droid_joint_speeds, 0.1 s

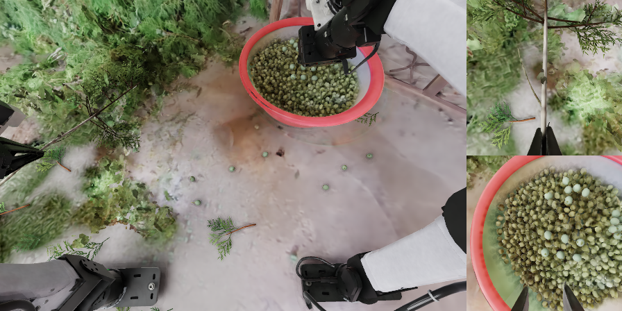R joints 9 102 93 -50 1 0, 445 -178 204, 52 8 -85, 15 -99 0, 29. L joints 50 94 68 -66 38 91, 258 403 134, 46 -40 -79, -64 -77 1, 3. Camera 50 -6 567, 41 -1 -91, -2 -100 0

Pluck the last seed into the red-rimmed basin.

[-0.01, -0.24, -0.01, -0.28, -0.02, 0.00, 0.67, 0.41, 0.23, 0.32, -0.12, -0.02, 0.04, 1.00]
